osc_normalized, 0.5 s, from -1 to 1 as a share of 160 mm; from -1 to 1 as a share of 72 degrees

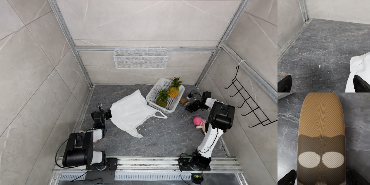R 456 -414 15, 42 28 -86, 54 -84 -1, 84. L 359 360 104, 89 24 -38, 25 -97 -2, 93. Camera -120 68 897, 65 0 -76, 0 -100 1

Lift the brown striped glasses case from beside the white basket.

[0.003, 0.000, 0.002, -0.001, 0.000, 0.003, -0.81, 0.000, 0.000, 0.000, 0.000, 0.000, 0.000, -1.00]
